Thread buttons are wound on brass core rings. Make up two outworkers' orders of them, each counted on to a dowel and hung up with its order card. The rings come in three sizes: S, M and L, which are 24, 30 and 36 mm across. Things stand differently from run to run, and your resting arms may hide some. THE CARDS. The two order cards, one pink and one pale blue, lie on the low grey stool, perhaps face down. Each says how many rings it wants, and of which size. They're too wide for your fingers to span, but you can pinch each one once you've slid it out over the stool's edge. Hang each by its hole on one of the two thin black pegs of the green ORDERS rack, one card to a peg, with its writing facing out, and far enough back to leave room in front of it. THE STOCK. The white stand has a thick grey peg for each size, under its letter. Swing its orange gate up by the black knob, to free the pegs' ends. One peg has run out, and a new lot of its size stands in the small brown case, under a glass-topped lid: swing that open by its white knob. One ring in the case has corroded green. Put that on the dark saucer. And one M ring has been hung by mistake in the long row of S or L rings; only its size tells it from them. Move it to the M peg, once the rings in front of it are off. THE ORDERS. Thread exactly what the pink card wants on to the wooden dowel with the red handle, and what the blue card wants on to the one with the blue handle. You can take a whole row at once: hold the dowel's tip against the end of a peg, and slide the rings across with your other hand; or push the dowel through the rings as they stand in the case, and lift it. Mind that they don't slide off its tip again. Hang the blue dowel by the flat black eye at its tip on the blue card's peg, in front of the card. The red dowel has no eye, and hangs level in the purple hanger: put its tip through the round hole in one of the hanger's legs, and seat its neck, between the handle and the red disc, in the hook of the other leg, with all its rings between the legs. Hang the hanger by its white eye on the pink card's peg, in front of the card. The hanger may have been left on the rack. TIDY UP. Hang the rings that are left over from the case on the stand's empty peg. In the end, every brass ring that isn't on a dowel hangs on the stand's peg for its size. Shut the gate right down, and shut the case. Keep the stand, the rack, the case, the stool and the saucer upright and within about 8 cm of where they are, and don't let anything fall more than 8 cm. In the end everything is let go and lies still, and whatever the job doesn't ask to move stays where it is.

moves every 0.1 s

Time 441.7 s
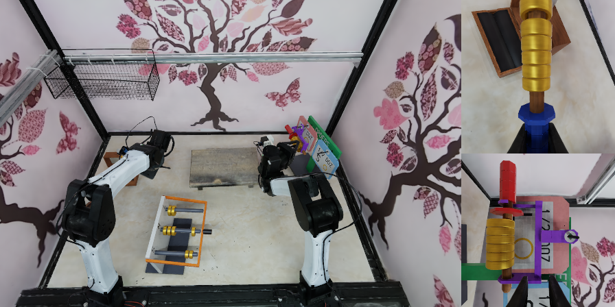C550 R568673409573500569500400500026 L418691394458578546538469587020

R492523489490502513514 L526470501516528501490
R482513483491502520508 L528469502517528500490
R473493477496501524500 L529468501518528500490
R469475475501501527500 L530466502518529499490
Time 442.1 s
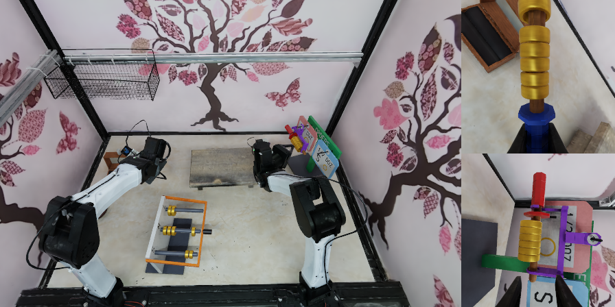C550 R561678407570519569517402509036 L425686389473574562558461571020

R470471473502502528500 L531465502519529499490
R471478474500501529500 L531464501519529499490
R471485473497500529500 L532464500520529498490
R470488473496499529500 L534464500520529498490
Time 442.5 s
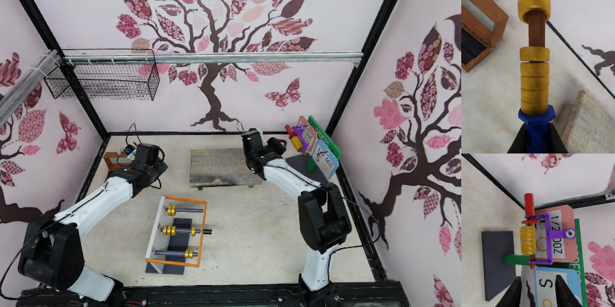C550 R550668403562535570544410506036 L431680386492568573573454550020

R468486473496499529500 L534463500521529498490
R468482474497499529500 L535463500521529497490
R467480474498499529500 L536462499522530497490
R467480474498499530500 L537462499522530497490
